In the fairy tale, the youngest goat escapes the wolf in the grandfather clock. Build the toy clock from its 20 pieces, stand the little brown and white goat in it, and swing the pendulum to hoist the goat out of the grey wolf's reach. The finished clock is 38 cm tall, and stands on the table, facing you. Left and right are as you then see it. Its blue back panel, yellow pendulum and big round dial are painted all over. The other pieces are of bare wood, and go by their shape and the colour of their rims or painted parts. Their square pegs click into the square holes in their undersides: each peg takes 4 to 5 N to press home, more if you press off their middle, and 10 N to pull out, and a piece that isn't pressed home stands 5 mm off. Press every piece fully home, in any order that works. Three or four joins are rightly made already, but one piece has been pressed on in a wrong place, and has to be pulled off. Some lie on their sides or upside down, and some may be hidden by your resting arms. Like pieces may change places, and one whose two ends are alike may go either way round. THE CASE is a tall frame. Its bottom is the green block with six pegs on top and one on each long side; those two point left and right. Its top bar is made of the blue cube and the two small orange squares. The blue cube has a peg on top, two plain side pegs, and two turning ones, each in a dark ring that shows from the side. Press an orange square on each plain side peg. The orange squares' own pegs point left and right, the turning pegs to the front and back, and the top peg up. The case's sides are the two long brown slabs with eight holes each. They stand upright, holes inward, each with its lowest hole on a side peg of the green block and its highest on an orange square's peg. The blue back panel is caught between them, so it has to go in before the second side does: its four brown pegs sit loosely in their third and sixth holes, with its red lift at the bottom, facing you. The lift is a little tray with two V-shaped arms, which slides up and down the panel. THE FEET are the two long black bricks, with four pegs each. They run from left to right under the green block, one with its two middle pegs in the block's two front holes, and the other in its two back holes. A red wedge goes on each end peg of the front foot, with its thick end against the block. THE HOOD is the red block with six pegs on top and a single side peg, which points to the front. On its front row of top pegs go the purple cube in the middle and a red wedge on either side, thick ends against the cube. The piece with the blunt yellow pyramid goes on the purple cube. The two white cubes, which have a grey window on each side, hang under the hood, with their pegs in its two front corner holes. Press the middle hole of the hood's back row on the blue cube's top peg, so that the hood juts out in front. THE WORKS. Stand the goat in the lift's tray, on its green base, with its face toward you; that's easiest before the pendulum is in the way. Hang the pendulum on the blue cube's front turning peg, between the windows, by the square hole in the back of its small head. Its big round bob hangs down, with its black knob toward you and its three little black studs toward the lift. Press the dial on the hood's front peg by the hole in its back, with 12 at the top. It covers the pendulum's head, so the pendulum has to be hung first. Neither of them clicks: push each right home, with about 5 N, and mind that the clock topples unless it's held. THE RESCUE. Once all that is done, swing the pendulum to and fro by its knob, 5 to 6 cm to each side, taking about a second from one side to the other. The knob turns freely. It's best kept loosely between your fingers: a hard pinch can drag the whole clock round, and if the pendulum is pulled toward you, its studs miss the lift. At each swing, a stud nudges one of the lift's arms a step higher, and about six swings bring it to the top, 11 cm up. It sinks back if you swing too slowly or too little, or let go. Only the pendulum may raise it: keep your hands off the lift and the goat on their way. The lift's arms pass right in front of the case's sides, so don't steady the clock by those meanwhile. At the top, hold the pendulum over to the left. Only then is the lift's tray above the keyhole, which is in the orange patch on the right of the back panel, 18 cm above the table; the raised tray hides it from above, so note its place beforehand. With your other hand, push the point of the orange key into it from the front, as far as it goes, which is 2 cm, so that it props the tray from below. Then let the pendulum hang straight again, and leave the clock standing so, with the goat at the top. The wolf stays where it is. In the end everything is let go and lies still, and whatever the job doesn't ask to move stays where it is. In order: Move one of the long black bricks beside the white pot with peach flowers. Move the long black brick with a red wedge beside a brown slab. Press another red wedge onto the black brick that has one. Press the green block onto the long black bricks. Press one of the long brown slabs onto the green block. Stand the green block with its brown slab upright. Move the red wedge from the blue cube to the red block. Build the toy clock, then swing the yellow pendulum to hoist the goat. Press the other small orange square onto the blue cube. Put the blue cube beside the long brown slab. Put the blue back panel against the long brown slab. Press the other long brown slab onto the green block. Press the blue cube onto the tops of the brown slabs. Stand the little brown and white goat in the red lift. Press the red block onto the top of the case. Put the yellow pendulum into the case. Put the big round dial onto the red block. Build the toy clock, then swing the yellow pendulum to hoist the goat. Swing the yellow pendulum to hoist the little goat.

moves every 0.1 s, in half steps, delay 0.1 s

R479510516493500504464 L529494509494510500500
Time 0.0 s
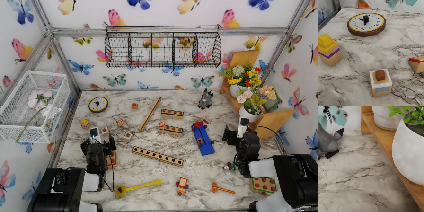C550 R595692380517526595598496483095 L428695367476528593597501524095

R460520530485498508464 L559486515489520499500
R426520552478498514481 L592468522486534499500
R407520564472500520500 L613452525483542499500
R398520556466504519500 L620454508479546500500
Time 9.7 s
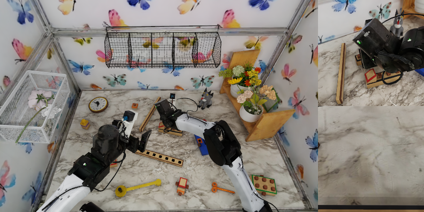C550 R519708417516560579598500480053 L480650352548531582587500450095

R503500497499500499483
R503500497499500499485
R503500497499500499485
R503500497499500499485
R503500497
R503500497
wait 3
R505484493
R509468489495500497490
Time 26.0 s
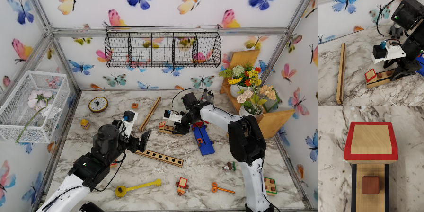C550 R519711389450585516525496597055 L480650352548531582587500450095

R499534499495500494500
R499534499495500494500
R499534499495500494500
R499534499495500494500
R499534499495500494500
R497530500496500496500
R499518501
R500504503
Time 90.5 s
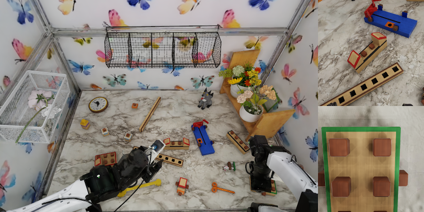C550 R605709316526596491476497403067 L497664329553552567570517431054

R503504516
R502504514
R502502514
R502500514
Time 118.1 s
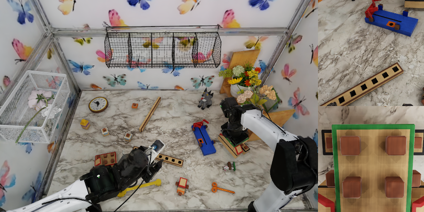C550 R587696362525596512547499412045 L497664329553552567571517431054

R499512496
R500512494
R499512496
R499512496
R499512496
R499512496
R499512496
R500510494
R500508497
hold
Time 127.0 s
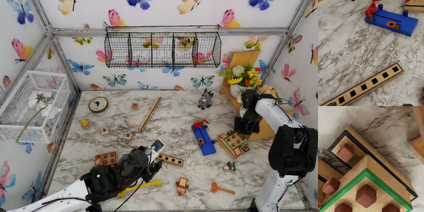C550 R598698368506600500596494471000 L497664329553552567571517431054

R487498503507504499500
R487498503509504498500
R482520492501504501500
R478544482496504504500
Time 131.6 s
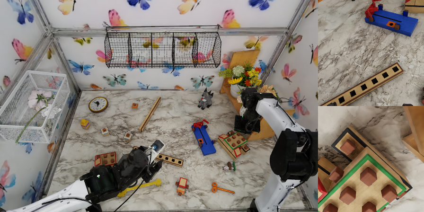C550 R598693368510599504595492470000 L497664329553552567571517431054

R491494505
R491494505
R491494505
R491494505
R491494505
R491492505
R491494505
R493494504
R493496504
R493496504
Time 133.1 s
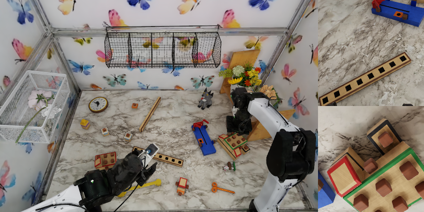C550 R585693368507600505599494485049 L489669327548553569573520434054

R322502535527428521500 L409564488498482528500
R324508534530428524500 L434548492499488523500
R324516525530428524500 L452538494501492516500
R327520510528428523500 L469524498499494511500
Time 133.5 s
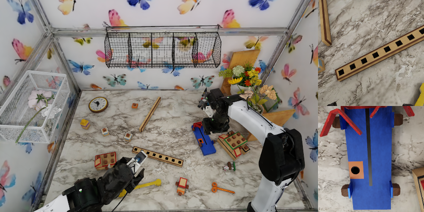C550 R558693371495599516597502523053 L478675324539557572575526439054

R326520500528428523500 L479518500500494508500
R325512490530428524500 L483514502500496508500
R325508484530428527500 L486512502500496506500
R329502470530428527500 L493506504500496506500
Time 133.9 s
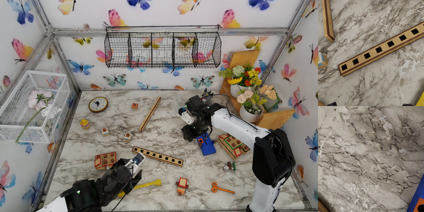C550 R532696368479595522582504557053 L476676324538557573575528440054

R331500460530428527500 L498498504500496506500
R337498447528430526500 L498498504500496506500
R342498437527430524500 L498496504
R367508444522442518500 L496492504
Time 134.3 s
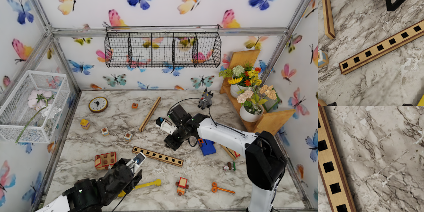C550 R508697360463590523556502583053 L476677325536559573574529440054

R391518455516452515500 L497490503
R428530476508470509500 L497490503
R452536489502484506500 L497490503
R469522495500492506500 L497490503
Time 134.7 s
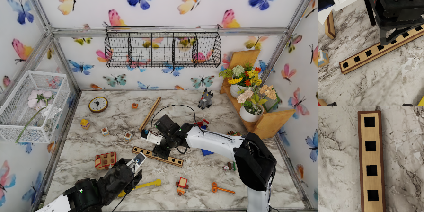C550 R495702353456588519536498593053 L476677325535559573574530440054

R473504497500494508500 L497490503
R476494497501494510500 L497490503
R476490497501494510500 L497490503
R487478501501494510500 L497490503
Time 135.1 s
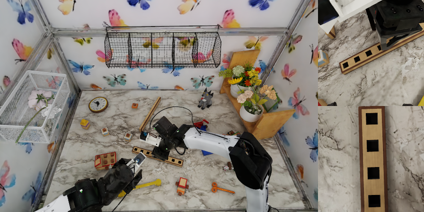C550 R494705353456588518535498594053 L476677325535559573575530440054

R498466504501496510500 L496492501
R497466505501496510500 L497496500
R494468502501496510500
R489466499501496510500
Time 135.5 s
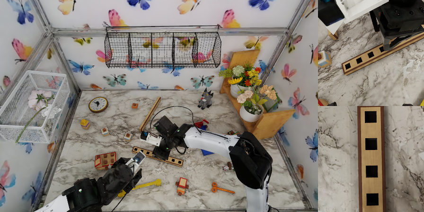C550 R495705354457588518535498594053 L475676325535558574575530441054

R485466495501496510500
R485466495502496511500
R483464496502496511500
R482464498502496511500
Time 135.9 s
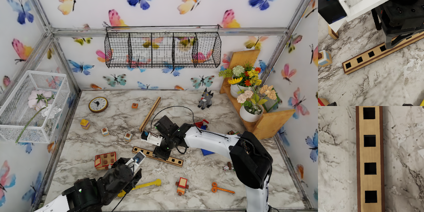C550 R496705354457589518535498594053 L475676325534558574575530441054

R482464498502496511500
R482464498502496511500
R482464498502496511500
R482464498502496511500
R483464499504496510500
R486468502504498510500
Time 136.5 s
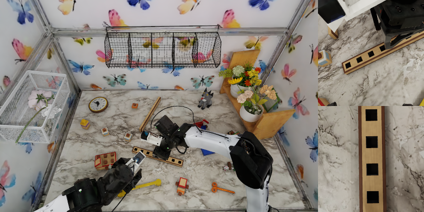C550 R495704354456588517534499594053 L475676325534558574575530441054

R491480502502498506500
R496492501
R496496501
R496496501
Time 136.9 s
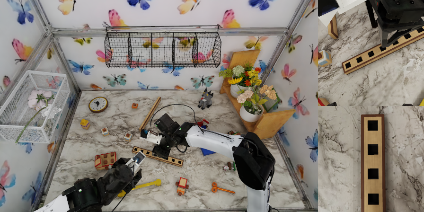C550 R494701354453587517533499594053 L475676325534558574575530441054

R496498501
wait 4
R493506504
R488512508
R479524513
R474536515
R468550518
R466558516
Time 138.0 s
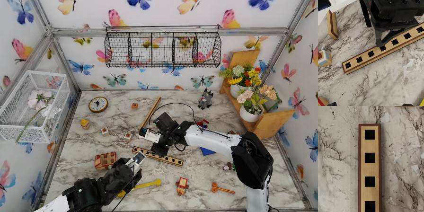C550 R492701356452586519533498594053 L475676325534558574575530441054

R467560514
R467558514
R470554511
R474550510
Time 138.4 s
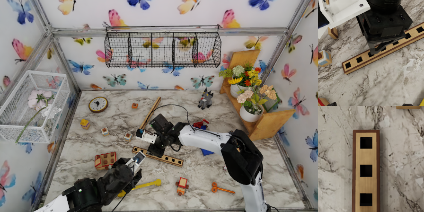C550 R488707358452586518533499595053 L475676325534558574575530441054

R480544507
R483540505
R487534503
R490530501
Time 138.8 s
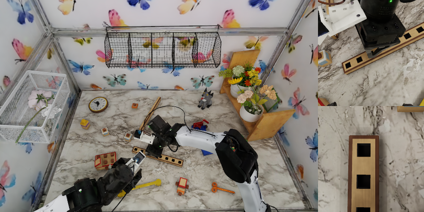C550 R486710359452586518532498595053 L475676325534558574575530441054

R495536491
R498544483
R500544482
R504544483
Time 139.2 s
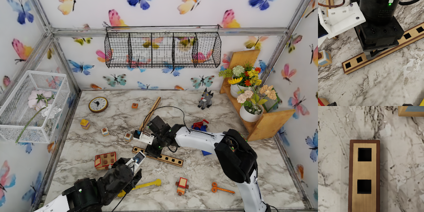C550 R485711359451585518532498595053 L475676325534558574575530441054

R502532493
R502528496
R503530495
R505530493
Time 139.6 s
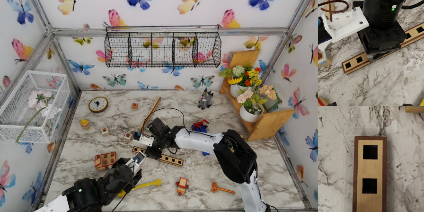C550 R485712358451585518531498595053 L475676325534558574575530441054

R505530493
R505530493
R505530493
R505530493
R505530493
R505530493
R505530493
R504526496
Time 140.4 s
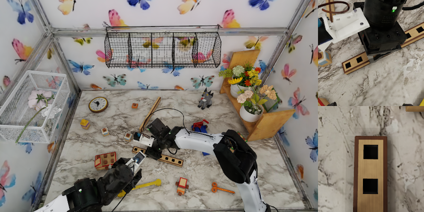C550 R485712357451585518532499595053 L475676325534558574575530441054

R504520499
R504516502
R504514502
R504514502
R506514500
R506514500
R506514500
R506514500
R506514500
R504514502
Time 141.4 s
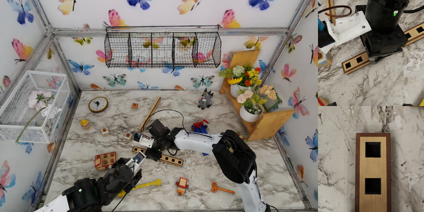C550 R485714357451586518533499595053 L475676325534558574575530441054

R503512500
R503508500
R501504501
R501504501
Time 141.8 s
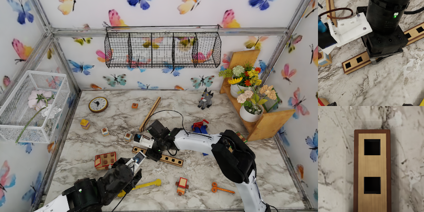C550 R485715357452586518533499594053 L475676325534558574575530441054

R501504501
R501504501
R501504501
R500504500
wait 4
R500500500501500501462
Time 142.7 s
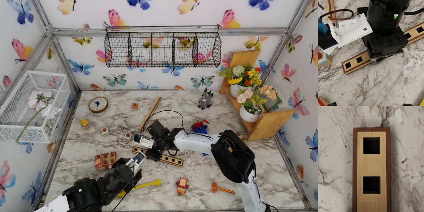C550 R486715357453586518533499594053 L475676325534558574575530441054

R500500500501500501462
R500500500501500501480
R500500500501500501486
R501500499501500501486
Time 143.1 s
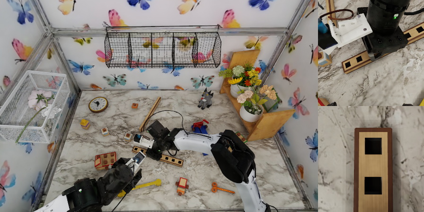C550 R486715357453586518533498594031 L475676325534558574575530441054

R501500499501500501486
hold
hold
hold
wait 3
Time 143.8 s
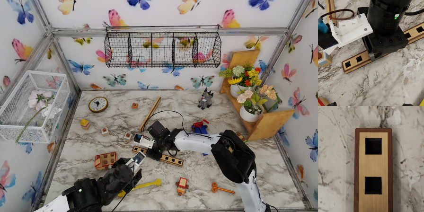C550 R486715357452586519533498594031 L475676325534558574575530441054

hold
R506482492497500497490
R512466487496500496490
R516442475490500495490
R519420467488498495490
R523398469477508499490
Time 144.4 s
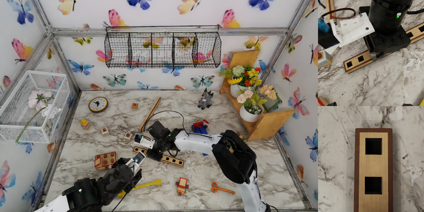C550 R487715356454587517534499594031 L475676325534558574575530441054

R523382477470518508490
R532384485459534515490
R546398489450546515490
R556412493444556515490
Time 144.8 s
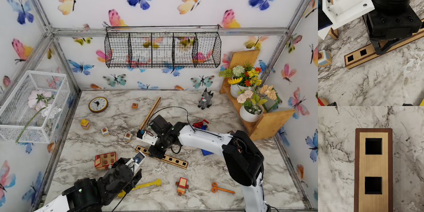C550 R491705352455589509543513589031 L475676325534558574575530441054

R556416491440560513490
R550412485441560515490
R545408481441560515490
R544402480441560515490
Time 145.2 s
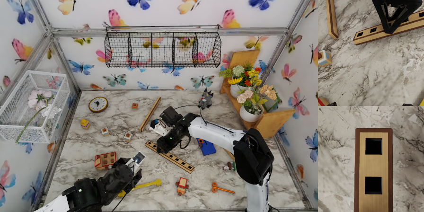C550 R501699353454589499567536565031 L475676325534558574575530441054

R542402478441560515490
R544402477440560513490
R543402476440560513490
R541402474438560512490 L545474505507512481500
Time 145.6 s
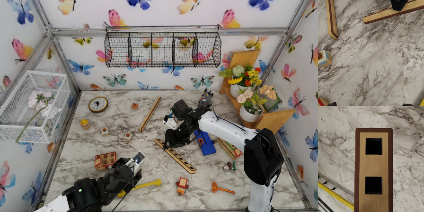C550 R509692351449586490581551529031 L475676325534558574575530441054

R541400471438560512490 L590448511515522463500
R540398470437558513490 L630408513528538441500
R540398467437558513490 L649382512538550429500
R539396468436556512490 L636356499550558424500
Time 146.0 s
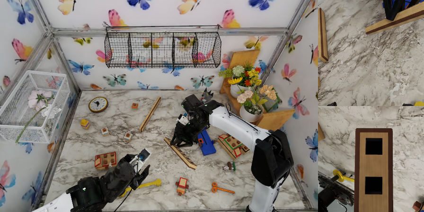C550 R516684349443581483582555486031 L487669327550546573574522436054

R537396467436556512490 L621334486561560421500
R537398470437556510490 L585330472568556429500
R539402471440556511490 L560334460573550435500
R533408476447548510490 L529360458571540447500
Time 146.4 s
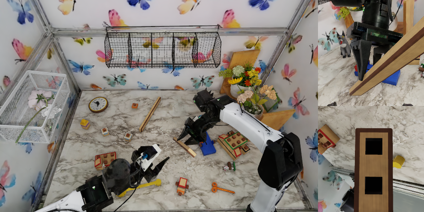C550 R523675348436574479571547448031 L503651326577508563562516423054

R527416479455542510490 L512384460569530457500
R518428481467532508490 L510424478552518475500
R515436484475524508490 L517456493538510488500
R509446484485514508490 L528478504521506500500
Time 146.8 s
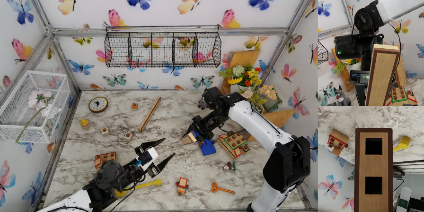C550 R527669347431570479557535426031 L508636323583478551555527421054

R505452485491508508490 L535484509511506503500
R498466494495504510490 L522476504508504500500
R493478504498502510490 L509470498507504496500
R494478502500500508490 L498472491509504495500
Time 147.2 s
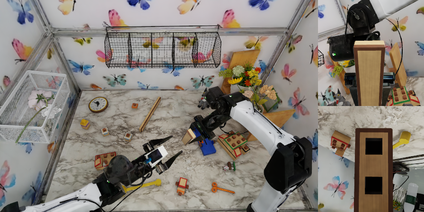C550 R528668347430569479554531421031 L513638326585480549553531421054

R494478500500500508490 L496476493506504495500
R496478496498500507490 L486490494506504495500
R496480496497500508490 L478504493506504495500
R499480496497498508490 L479506495504504496500
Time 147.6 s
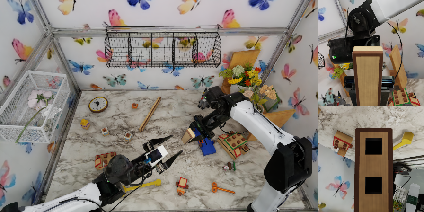C550 R527668347430568480553532421031 L513636326585478549553532422054

R499480493495498507490 L485510495
R499480493495498507490 L495508494
R499480493495498507490 L495508494
R499480493495498507490 L495508497
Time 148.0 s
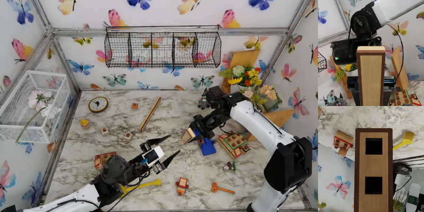C550 R527668347430568481553532421031 L511636326585477548553532422054

R499480493495498507490 L495508497
R499480493495498507490 L495508497
R499482496497498505490 L495508497
R500484497 L495508497
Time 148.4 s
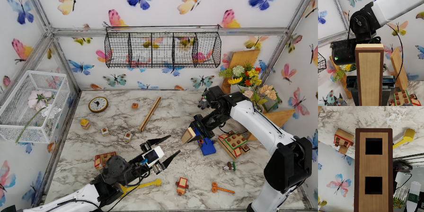C550 R527667347429567480552532421031 L511636325585477548553533422054

R500490497 L495506497
R500494497 L495504497
R501494499 L495504497
R500494500 L496506498
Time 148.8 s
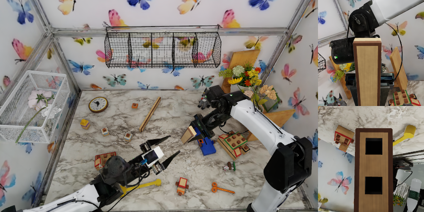C550 R527666347428566479552532421031 L511636325585477547553533421054

R500496500 L496506498
R500496500 L496508498
R500496500 L496508498
R500496500 L496508498
R500496500 L496506498
R500496500 L496506498
R500496500 L497504500
hold
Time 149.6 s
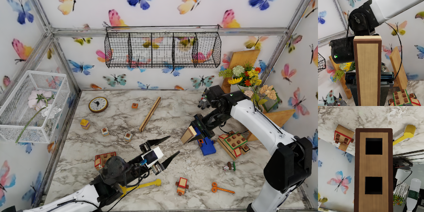C550 R527666347428566479552532421031 L511637325585477547552533421054

L497502500
L499504499
L499504499
L499504499
L497504500
L497504500
L499504499
hold
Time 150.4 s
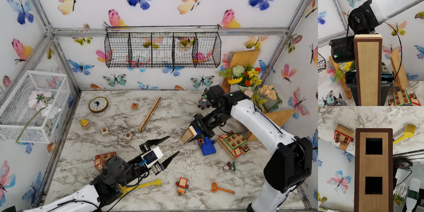C550 R527666347428566479552532421031 L511637325585477547552533421054

hold
L507500502
L514498506
L525498516
L533490522
L537478526500502494500
L537464526502502490500
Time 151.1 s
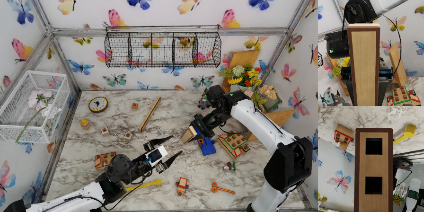C550 R527666347428566479552532421031 L514640328586480547551533421054

L534452523505502488500
L536452522506500489500
L533458519506500492500
L527464516505500493500
